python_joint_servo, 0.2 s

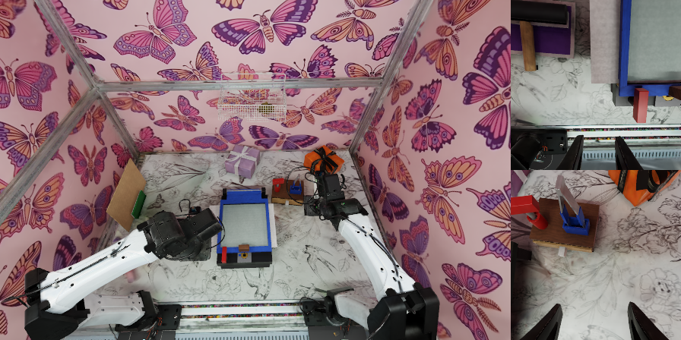R joints 10 70 58 -45 6 7, 316 -267 177, 57 0 -82, 0 -100 0, 60. L joints -59 75 75 -81 -11 -58, 149 122 198, 23 -4 -97, 0 -100 4, 30. Camera -93 -46 888, 63 -1 -78, -2 -100 -1
right.servo_j([0.170, 1.226, 1.014, -0.783, 0.098, 0.129])
right.gripper.move(0.060)
left.servo_j([-1.022, 1.314, 1.316, -1.420, -0.187, -1.016])
left.gripper.move(0.030)

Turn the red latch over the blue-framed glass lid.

left.servo_j([-1.025, 1.313, 1.312, -1.429, -0.227, -1.004])
